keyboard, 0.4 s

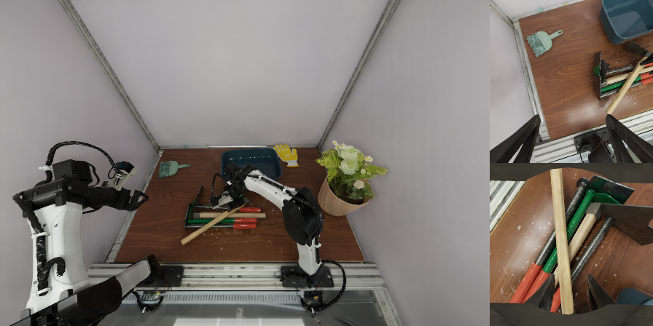R -94 695 318, -46 87 -16, -49 -10 87, 47. L -418 521 282, 15 85 50, 96 0 -29, 94. Camera 798, -1 77 64, 100 1 0

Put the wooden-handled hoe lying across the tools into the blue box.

R> a12 s4 k1 q3 l1 x1
